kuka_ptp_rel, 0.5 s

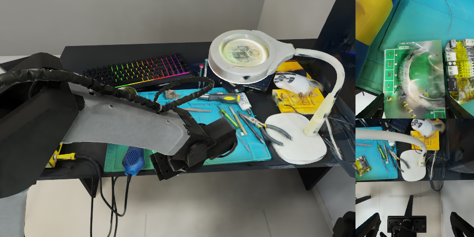R joints -22 62 91 -93 -10 -20, 185 -352 316, 48 -1 -88, 0 -100 1, 93. L joints -63 116 73 -42 -32 -87, 248 12 21, 50 17 -85, 40 -91 6, 77. Camera -84 10 551, 67 -2 -74, -4 -100 0

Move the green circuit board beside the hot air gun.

L: PTP_REL {A1 0.18, A2 -0.19, A3 -0.06, A4 0.04, A5 0.12, A6 0.21}
L: GRIP(70.3)
